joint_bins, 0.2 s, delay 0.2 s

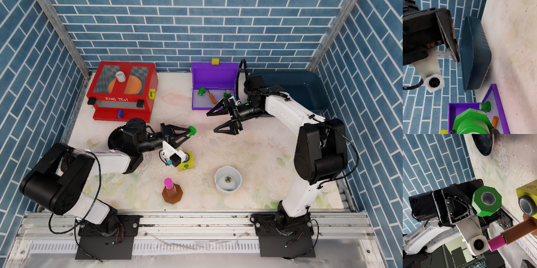R joints 15 104 79 -51 -71 32, 310 -61 198, -17 94 -31, -25 -34 -91, 75. L joints -25 89 28 49 42 90, 289 36 151, 35 -92 -16, -19 10 -98, 25. Camera -118 -8 833, 51 -1 -86, -1 -100 1

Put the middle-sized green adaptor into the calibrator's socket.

128 128 130 126 128 127 208 127 131 129 135 131 132 0
